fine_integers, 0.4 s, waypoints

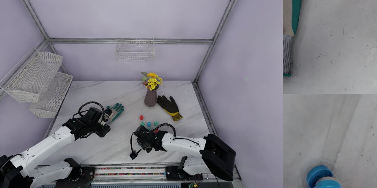R 159 -64 48, 31 32 -90, 63 63 44, 17. L 222 150 124, 40 -28 -87, -58 -81 0, 49. Camera -128 -52 866, 64 -1 -77, -1 -100 1
15932,-6403,4838,11085,26876,6306,1653,22190,15049,12445,27647,-8851,7240,4919

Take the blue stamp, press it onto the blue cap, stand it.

15834,-6546,4124,11107,26909,6294,0,21964,19315,12898,28723,-6699,6843,5004
